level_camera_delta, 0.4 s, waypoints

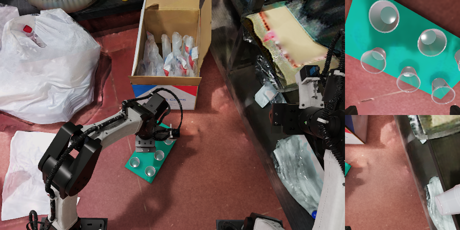R 291 588 251, 1 87 50, 100 -1 0, 94. L -89 917 297, 3 100 4, -2 4 -100, 82. Camera 1055, 0 92 39, 100 0 0

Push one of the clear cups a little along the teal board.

R500500500 L519439481495520505511
